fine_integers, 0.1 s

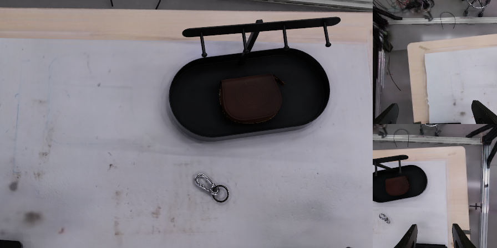R 260 -341 301, 45 2 -89, 5 -100 0, 46. L 274 350 322, 49 -1 -87, 0 -100 1, 92. Camera -6 -8 863, 30 -4 -95, 7 -100 6
26012,-34142,30098,-30455,-702,-7250,4569,27364,35019,32193,30329,28,7885,9220

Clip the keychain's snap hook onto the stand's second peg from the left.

23639,-30327,27032,-30262,-2410,-6936,3953,27364,35019,32193,30329,28,7885,9220
